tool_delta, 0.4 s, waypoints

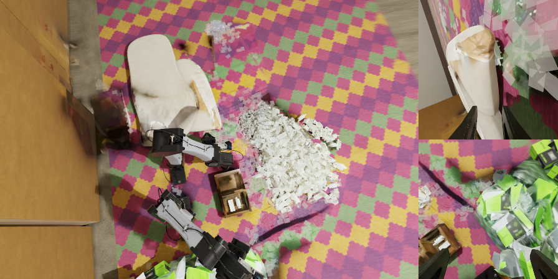R 105 979 -129, 43 88 -21, -46 1 -89, 92. L -11 1218 429, -10 54 83, -1 84 -55, 30. Camera 1292, 0 95 32, 100 0 0

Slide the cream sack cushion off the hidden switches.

R500500500 L495484513510497492498
